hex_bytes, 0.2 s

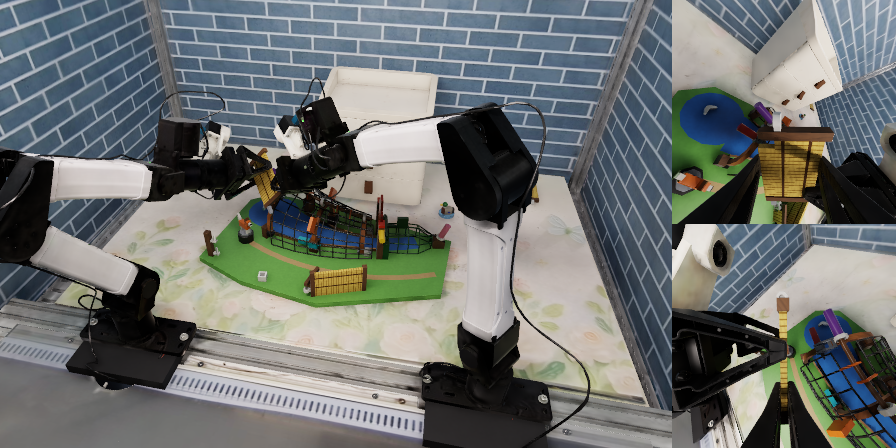R -116 513 786, -66 60 44, 72 35 60, 8. L -160 508 822, 72 35 61, 59 -76 -26, 59. Camera 704, 0 62 79, 100 0 0

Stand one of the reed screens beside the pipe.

800800800800800800FFF800800800800800800BD2
